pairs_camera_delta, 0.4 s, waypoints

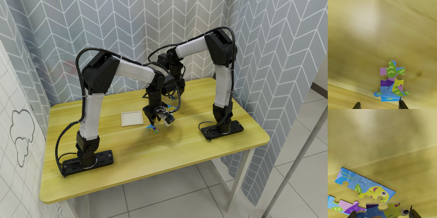R 56 -69 1177, 1 78 62, 100 -2 1, 49. L -39 58 1052, 0 78 63, -73 43 -53, 36. Camera 752, 0 -78 -63

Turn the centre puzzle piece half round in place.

R: position x=+0 y=+0 z=+0 grip=-2 | L: position x=-4 y=+22 z=+3 rotation rx=-0.8 ry=-1.8 rz=+0.0 grip=-1
